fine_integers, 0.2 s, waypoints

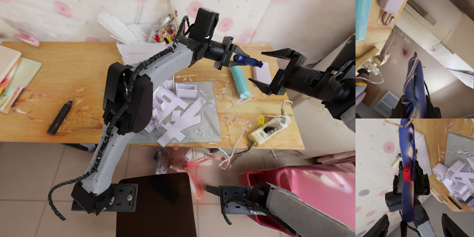R 364 -233 970, 71 60 -37, -61 25 -76, 72. L 443 -223 922, -13 -97 -22, 59 -25 77, 25. Camera 56 -1 1291, 40 1 -92, 2 -100 -1
36416,-23274,96982,-14372,13249,-1637,7222,44345,-22282,92224,17608,4788,-5619,2497

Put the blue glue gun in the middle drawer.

38696,-22556,96630,-14221,13300,-2159,7158,44329,-22272,92186,17605,4824,-5634,0
